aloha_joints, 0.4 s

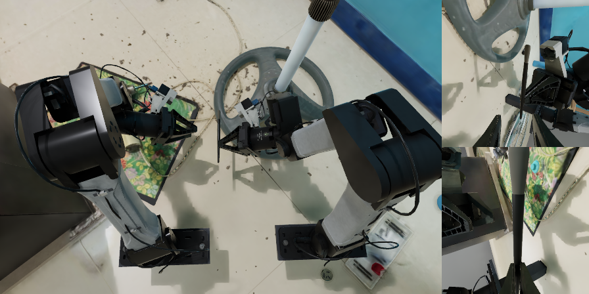R joints 17 112 31 24 -58 39, 250 41 187, 3 90 -44, -4 -44 -90, 6. L joints 18 123 62 -60 58 32, 282 124 207, 0 -89 -46, 5 -46 89, 36. Camera 60 64 859, 26 -3 -96, -4 -100 2
[0.312, 2.142, 1.081, -1.045, 1.011, 0.558, 0.39, 0.298, 1.951, 0.539, 0.423, -1.018, 0.683, 0.07]

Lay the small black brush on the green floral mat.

[0.297, 2.204, 1.133, -1.121, 1.080, 0.669, 0.39, 0.319, 1.988, 0.569, 0.494, -1.068, 0.717, 0.00]
